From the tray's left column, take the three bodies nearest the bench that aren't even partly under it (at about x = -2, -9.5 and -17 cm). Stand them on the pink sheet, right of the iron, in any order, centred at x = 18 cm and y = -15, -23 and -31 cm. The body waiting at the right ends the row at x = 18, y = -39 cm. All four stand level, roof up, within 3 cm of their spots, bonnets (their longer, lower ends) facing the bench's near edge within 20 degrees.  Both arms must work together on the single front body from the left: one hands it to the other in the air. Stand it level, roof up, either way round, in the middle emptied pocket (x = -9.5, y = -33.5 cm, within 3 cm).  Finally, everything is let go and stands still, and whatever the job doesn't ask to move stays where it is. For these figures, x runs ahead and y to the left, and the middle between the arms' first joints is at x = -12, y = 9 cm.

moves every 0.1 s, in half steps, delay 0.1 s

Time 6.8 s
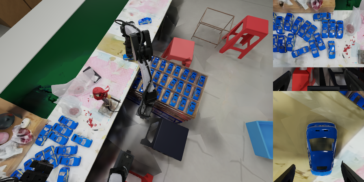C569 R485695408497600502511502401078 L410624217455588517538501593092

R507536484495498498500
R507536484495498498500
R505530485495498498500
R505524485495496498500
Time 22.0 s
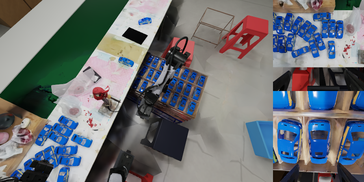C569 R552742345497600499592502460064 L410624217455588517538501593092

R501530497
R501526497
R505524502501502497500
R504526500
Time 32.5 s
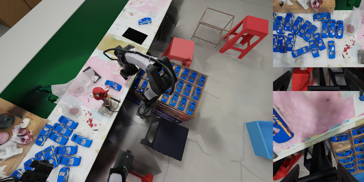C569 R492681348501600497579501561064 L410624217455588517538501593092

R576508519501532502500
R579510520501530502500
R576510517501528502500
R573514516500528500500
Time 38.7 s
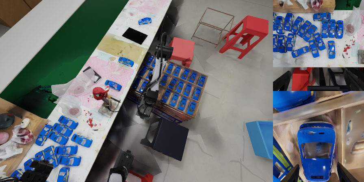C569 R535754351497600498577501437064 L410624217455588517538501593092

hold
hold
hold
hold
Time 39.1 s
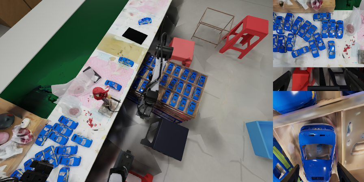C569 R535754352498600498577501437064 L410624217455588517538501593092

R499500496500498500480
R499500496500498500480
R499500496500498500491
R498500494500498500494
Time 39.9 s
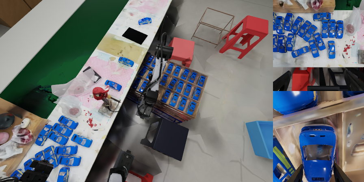C569 R535754351498600499578501438050 L410624217455588517538501593092

R503400507
R503376514506500500490
R500368515508486499490
R498370522510474498490
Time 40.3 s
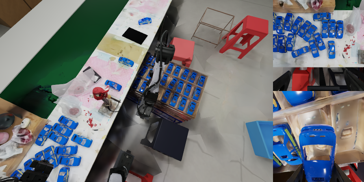C569 R534736349497600494579499439050 L410624217455588517538501593092

R495380532513460499490
R492390533513452499490
R491396542513446499490
R491392549516442498490
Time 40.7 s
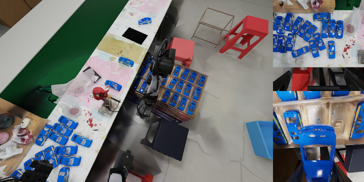C569 R533718348496600492590500456050 L410624217455588517538501593092

R492392550517442500490
R491390547517442500490
R485394545515442500490
R480396542515440500490
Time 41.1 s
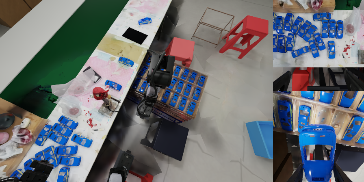C569 R531703350497600492599501484050 L410624217455588517538501593092

R470402540515440500490
R463406536515442500490
R453414534515442500490
R445420530515444500490
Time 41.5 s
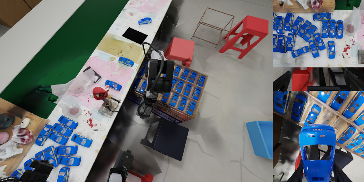C569 R525691353499600492599503515050 L410624217455588517538501593092

R432430529513446501490
R424438526513448501490
R446454521512466502490
R442464516510470503490
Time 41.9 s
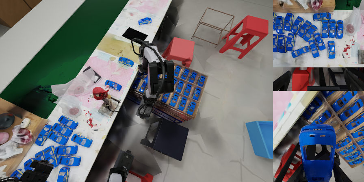C569 R515684355500600494590502543050 L410624217455588517538501593092

R430470515507468502490
R430470515507468502490
R428476513507472502490
R421480512505472502490
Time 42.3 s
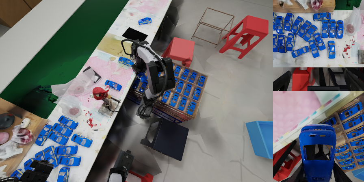C569 R504682356501600495581502559050 L410624217455588517538501593092

R416482512506472504490
R413484513506472504490
R409482514508472503490
R410482516509474505490
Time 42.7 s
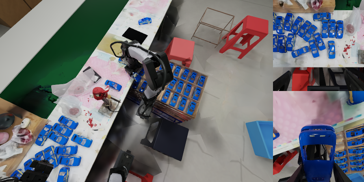C569 R491683355503600493567503574050 L410624217455588517538501593092

R408482517509474505490
R405482516507472506490
R405484516507472506490
R406494513507472506490
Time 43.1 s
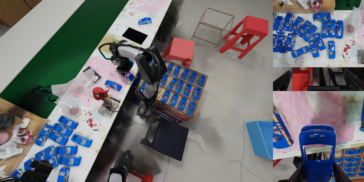C569 R478683356504600494553503585050 L410624217455588517538501593092

R408502513507470506490
R418504511507472506490
R444514509505482507490
R463518510506490509490
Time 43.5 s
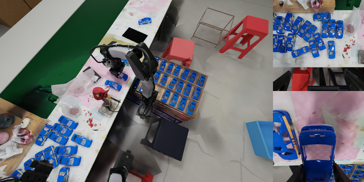C569 R466688357504600495541503591050 L410624217455588517538501593092

R475522508505494507490
R487524499
R496522491
R499520492
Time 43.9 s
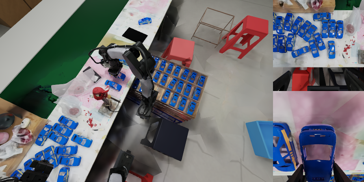C569 R464692359501600497539502592050 L410624217455588517538501593092

R497516493
R497516493
R497516493
R497516493
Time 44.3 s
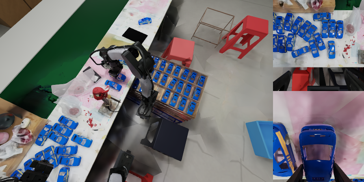C569 R464695359501600498539502592050 L410624217455588517538501593092

R497512493
R497506493
R498502494
R496500495
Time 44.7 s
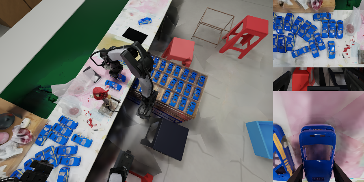C569 R464697359501600497539502592050 L410624217455588517538501593092

R498498494
R497498493
R496498495
R496498495
R497498497
hold
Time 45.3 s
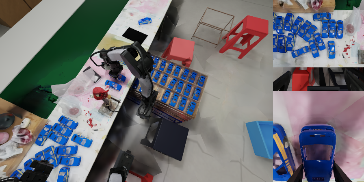C569 R463697358502600497538502593050 L410624217455588517538501593092

hold
hold
hold
R500498500500502500515
R500498500500500500515
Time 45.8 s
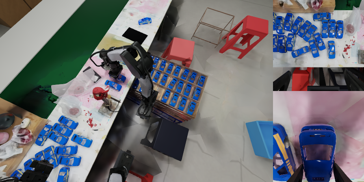C569 R463697358502600497538502593052 L410624217455588517538501593092

R500498500500500500512
hold
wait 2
R500470500
R500444500
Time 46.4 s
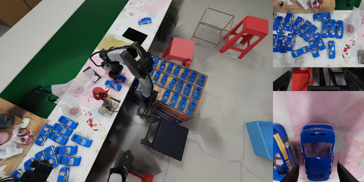C569 R464697357503600496538502593064 L410624217455588517538501593092

R498416507503504503500
R491394521511506511500
R494388522511510511500
R523420521508522510500
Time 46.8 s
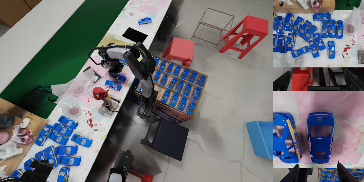C569 R466685356505600494539503592064 L410624217455588517538501593092

R551450521508536510500
R555472515507534506500
R570492503503536501500
R577506500500540500500
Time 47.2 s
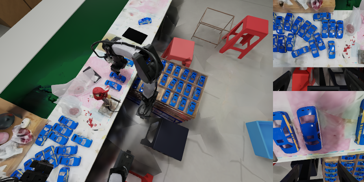C569 R473679358500600498553502585064 L410624217455588517538501593092

R569506501500536500500
R568504503501538502500
R573506505503540501500
R564506505503534501500
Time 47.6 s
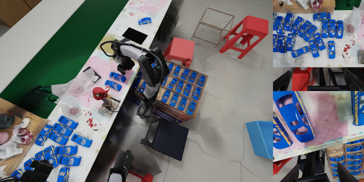C569 R487681357502600496569502572064 L410624217455588517538501593092

R566506504503536501500
R571508506503538503500
R564506505503534501500
R563508503503534501500 L506524509501500504473
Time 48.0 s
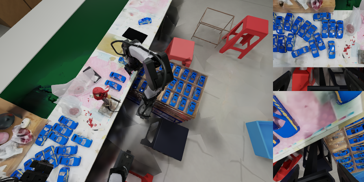C569 R498682357501600496582502557064 L410624217455588517538501593092

R572512504503538501500 L509548518502498506473
R563510501503532501500 L516548518501498504487
R561516502503534501500 L520552518502498506500
R563524503503538501500 L519560521501496508500
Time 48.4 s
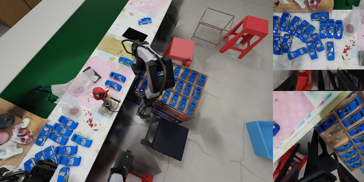C569 R508684357500600497591502541064 L410632220452586519538501592066

R554522500501532502500 L519554516
R548530501501532502500 L519556516501494504500
R549540504503538501500 L514564518504494509500
R540536499500532500500 L519554514502494506500
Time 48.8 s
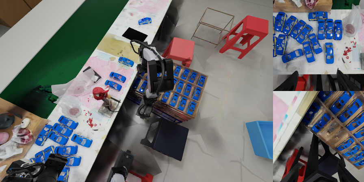C569 R518690358499600499597501522064 L412642225448583521538501592066

R533550496497534499500 L520556512500494504500
R527568498496536501500 L513558516501494508500
R527568492494536500500 L514556514500494506500
R516572487492534501500 L515554511500494504500
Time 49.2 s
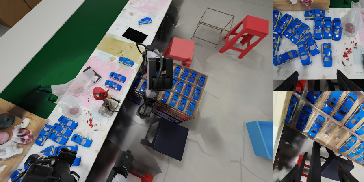C569 R522699358499600499600501506064 L415652228446581522538500593066

R507576495496534500500 L513552512500494506500
R503588492494536500500 L514558514500494506500
R503562486492528501500 L511540506500494504500
R500562485492528501500 L510540504500494504500
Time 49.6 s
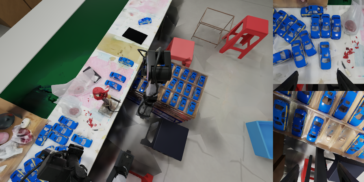C569 R522711359499600499600501491064 L417660231444580522537501593066

R498570494498528501500 L507542508501494508500
R496586491496532501500 L513554512501494508500
R497564482492524501500 L511542506500494504500
R494564485492526501500 L510542504500494504500
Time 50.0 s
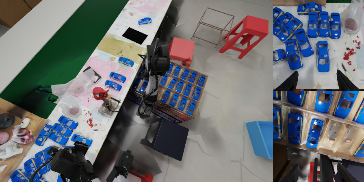C569 R522723359498600500597501478064 L419668234441577523537500593066

R493566494496526501500 L507540508501494508500
R493570488494526500500 L511546506498494507500
R495560481492522501500 L510540503498494505500
R497540486494516500500 L506526500498494505500
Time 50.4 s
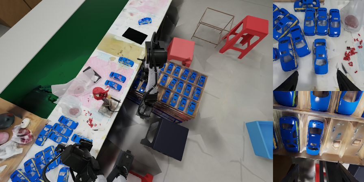C569 R521733360498600500594502467064 L420674236438575524536500593066

R497534488496514501500 L504526500500494504500
R497532493496512501500 L505526502500494504500
R496532491496512501500 L506530500
R496528491496510500500 L506528500
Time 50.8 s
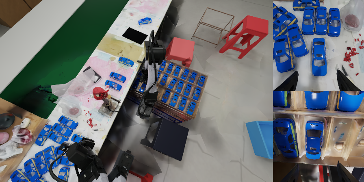C569 R521738359498600499592501461064 L420677237436573524535500594066

R497522497498508501500 L504526499
R497522497498508501500 L504524500497498503500
R498522501498508501500 L504524500
R498522501498508501500 L506526498
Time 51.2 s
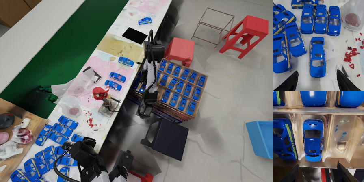C569 R520741358498600498591501458064 L421680239435572524535500594066

R499516503 L505520496
R498510507 L504514494
R497506510 L502508495
R499506509 L502508495
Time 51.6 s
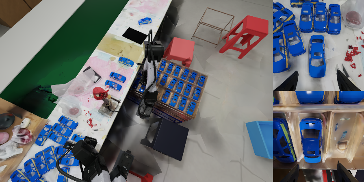C569 R520742357498600498590501456064 L421681238435572524534500594066

R498506507 L503508497
R499504509 L503508497
R499502509 L500506496
R498500507 L499504496
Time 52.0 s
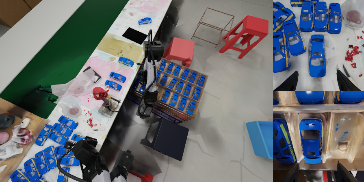C569 R520743358498600498589501455064 L421682238435572523534501594066

hold
hold
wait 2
R487510505 L498518501
R476522510 L496536501
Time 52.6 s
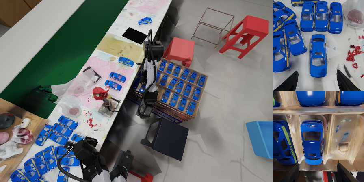C569 R520743358498600498589501455064 L421682238434571523534501594066

R479540506 L497554499
R490548502 L499556498
R498540494 L499542498
R500528494 L499536496499498498500
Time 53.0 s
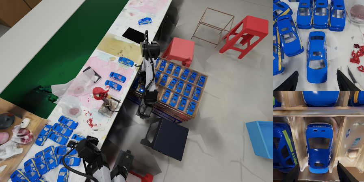C569 R517750360498600498590501455064 L420691239434572522534502594066

R499520498 L497530499
R500518500 L499530496
R499516498 L498526494
R500510496 L499518496
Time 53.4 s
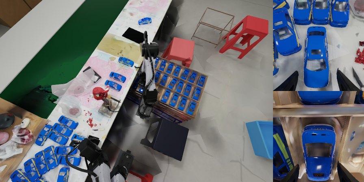C569 R517754360498600498589501455064 L420696239434571523534501594066

R499506498 L499516496
L497516499
L497518499
L499518496
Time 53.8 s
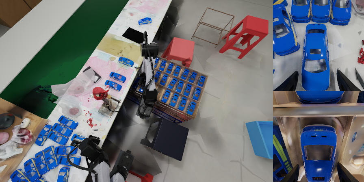C569 R517754360498600498589501455064 L419698240434571523534501594066

L500514496
L499506498
L499502498
hold
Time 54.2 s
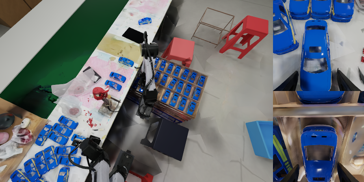C569 R517754360498600498589501455064 L420700239434572522534502594066

hold
hold
hold
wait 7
R501500497500498500480 L501500502499500498479
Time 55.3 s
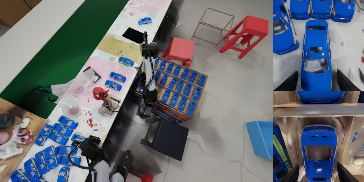C569 R517754360498600498589501455064 L420700239434572522533501594066

R501500497500498500480 L500500500499500498479
R500500496500498500490 L498498501500500500490
R500500496498498501494 L499498503500500500492
R500500496498498501494 L499498503500500500492
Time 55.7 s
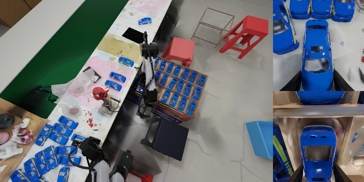C569 R517754360498600499589501455050 L420700239434572522533501594053

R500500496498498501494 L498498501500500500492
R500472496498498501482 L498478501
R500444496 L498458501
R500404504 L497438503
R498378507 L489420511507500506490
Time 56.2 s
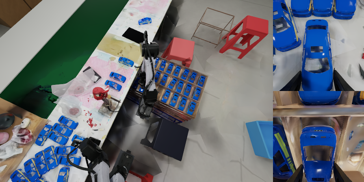C569 R518748360499600498590500456050 L422698237438576519534504594053

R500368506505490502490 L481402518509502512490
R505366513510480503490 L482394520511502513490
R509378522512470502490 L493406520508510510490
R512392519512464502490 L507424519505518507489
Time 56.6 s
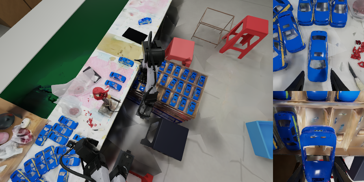C569 R518727357499600495593499463050 L422685238438575520534503594043

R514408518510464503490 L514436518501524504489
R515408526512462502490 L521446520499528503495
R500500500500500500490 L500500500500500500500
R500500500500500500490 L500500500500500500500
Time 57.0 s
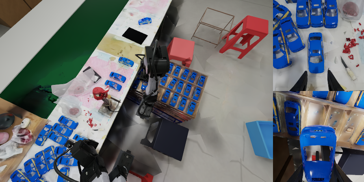C569 R519716356499600494597500477050 L424679238441577525542503591033

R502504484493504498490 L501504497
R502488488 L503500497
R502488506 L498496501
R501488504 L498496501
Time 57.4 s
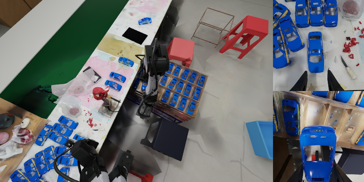C569 R520718353499600490597498476050 L425680238442578523541504591033

R501488504 L496510500504498505532
R502488506 L492524497506496509532
R501490504 L493542492506494509515
R501494504 L495552487503494507500
